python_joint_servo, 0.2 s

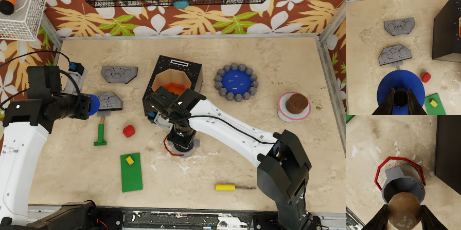R joints 51 117 102 -70 0 -17, 258 14 102, 2 4 -100, 92 -38 1, 46. L joints 4 74 70 -53 6 13, 330 306 215, 53 -7 -84, -18 -98 -3, 20. Camera 3 0 866, 40 6 -91, 3 -100 -5
right.servo_j([0.885, 2.048, 1.772, -1.226, -0.004, -0.293])
right.gripper.move(0.046)
left.servo_j([0.062, 1.294, 1.215, -0.920, 0.104, 0.220])
left.gripper.move(0.020)

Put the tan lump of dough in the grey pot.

right.servo_j([0.885, 2.057, 1.773, -1.234, -0.003, -0.294])
right.gripper.move(0.034)
left.gripper.move(0.000)
